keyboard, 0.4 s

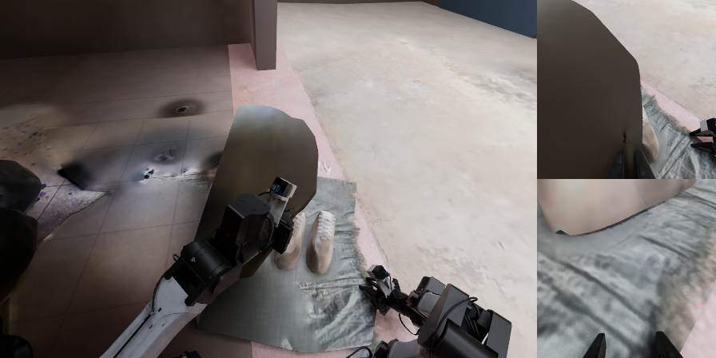R 332 834 295, -52 57 64, 77 -2 64, 38. L 45 459 322, 57 41 71, 78 -2 -62, 9. Camera 856, 0 72 69, 100 0 0

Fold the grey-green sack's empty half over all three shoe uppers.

R> x1 L> d91 f76 s6 k6 e2 j5 x9
